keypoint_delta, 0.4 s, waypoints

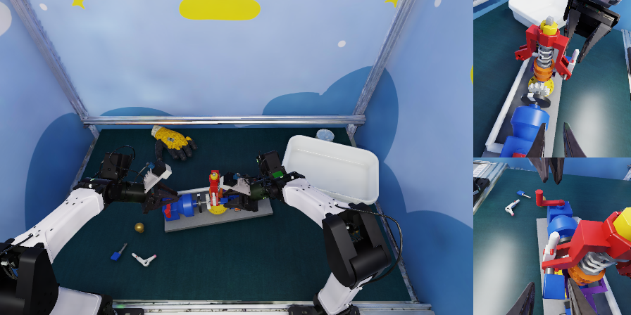R -29 737 436, -85 52 2, -2 -8 100, 32. L -191 705 427, 83 52 21, 34 -16 -93, 18. Camera 883, 0 77 64, 100 0 0

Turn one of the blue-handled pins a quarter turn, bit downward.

R496514500500498501499499492 L461486468456550528443549511
